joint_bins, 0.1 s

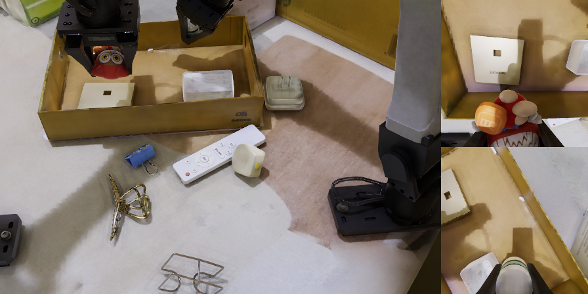R joints 35 103 73 -35 -11 -22, 324 -40 87, 21 39 -90, 86 -51 -2, 29. L joints -47 99 80 -70 1 -46, 214 81 117, 0 1 -100, -2 -100 -1, 49. Camera -328 -29 566, 64 -6 -77, -9 -100 -1

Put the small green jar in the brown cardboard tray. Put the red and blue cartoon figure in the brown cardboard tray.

128 129 129 127 127 128 65 128 128 128 128 128 128 120
